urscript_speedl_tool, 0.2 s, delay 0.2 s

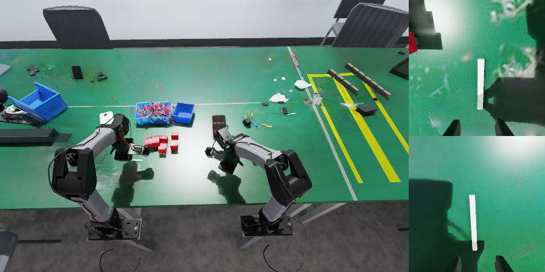R 107 946 414, -5 100 6, 46 -4 89, 35. L -347 942 469, 0 100 9, -2 9 -100, 35. Camera 989, 0 85 52, 100 0 0

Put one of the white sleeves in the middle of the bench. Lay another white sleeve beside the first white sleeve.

speedl(in_tool([-0.001, 0.001, 0.001, 0.00, 0.00, 0.00]), a=5) # right
rq_move(161) # right
speedl(in_tool([-0.001, 0.002, 0.002, 0.00, 0.00, 0.00]), a=5) # left
rq_move(160) # left
